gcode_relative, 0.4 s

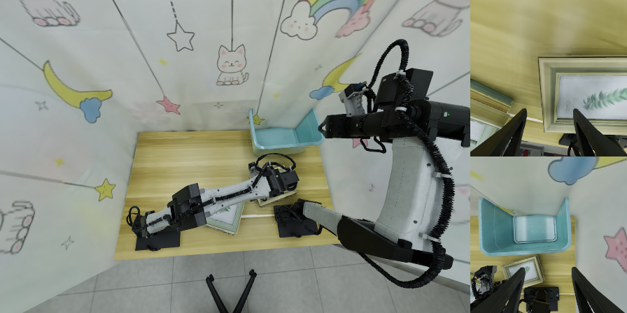R 272 -360 310, 46 -1 -89, -3 -100 0, 67. L 105 -134 59, 0 1 -100, 26 -97 -1, 68. Camera 46 -1 722, 33 -6 -94, -7 -100 4

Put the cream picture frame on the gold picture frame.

T1 G91 G1 X0.6 Y0.2 Z0.4 A0.1 B-0.1 C0.0 S68.0
T2 G91 G1 X-8.4 Y54.4 Z22.9 A0.3 B0.1 C-7.2 S68.4
